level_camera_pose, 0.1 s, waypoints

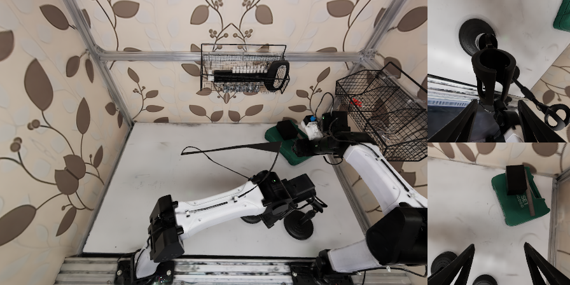R 361 596 459, -9 83 55, 99 0 17, 79. L 203 617 210, 30 94 15, 81 -33 49, 66. Camera 802, 0 77 63, 100 0 0
R590649365491583555599500517079 L551654302530594515581467549066

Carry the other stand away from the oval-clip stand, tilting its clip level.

R590649365491583556599500517079 L549655305529594515580467549063
